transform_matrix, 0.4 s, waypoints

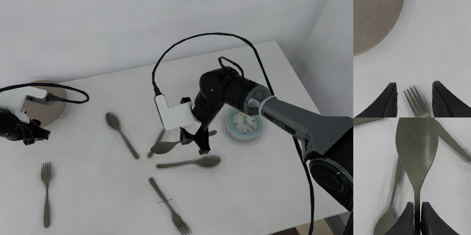R 346 -66 103, 3 28 -96, 100 5 4, 5. L 437 290 130, 28 -16 -95, -49 -87 1, 27. Camera 13 44 770, 51 -13 -85, -25 -97 0
right matrix: -0.061 0.998 0.028 0.346 0.960 0.051 0.277 -0.066 0.275 0.044 -0.960 0.103; gripper: 0.005
left matrix: 0.824 -0.494 0.278 0.437 -0.466 -0.870 -0.165 0.290 0.323 0.006 -0.946 0.130; gripper: 0.027

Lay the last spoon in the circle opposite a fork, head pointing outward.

right matrix: -0.519 0.848 -0.110 0.280 0.793 0.525 0.309 0.047 0.320 0.073 -0.945 0.079; gripper: 0.000
left matrix: 0.825 -0.492 0.279 0.437 -0.465 -0.871 -0.161 0.292 0.322 0.003 -0.947 0.130
